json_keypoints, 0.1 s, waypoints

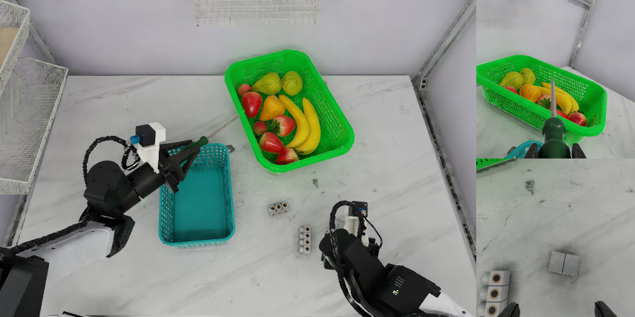R 213 -219 77, 66 -8 -74, -10 -99 2, 56. L 368 114 207, 66 -75 -2, -72 -65 24, 22. Camera 23 18 799, 48 0 -88, 0 -100 1
{"right": {"points": [133.3, -209.1, 166.5, 217.0, -181.5, 76.7, 209.0, -256.8, 78.0]}, "left": {"points": [288.2, 204.1, 210.2, 352.4, 100.7, 212.5, 383.0, 128.0, 202.3]}}

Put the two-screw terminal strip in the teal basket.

{"right": {"points": [137.9, -206.4, 156.1, 225.5, -183.1, 68.8, 213.5, -258.1, 69.8]}, "left": {"points": [288.8, 204.8, 209.0, 360.9, 108.3, 209.2, 375.4, 121.2, 204.5]}}
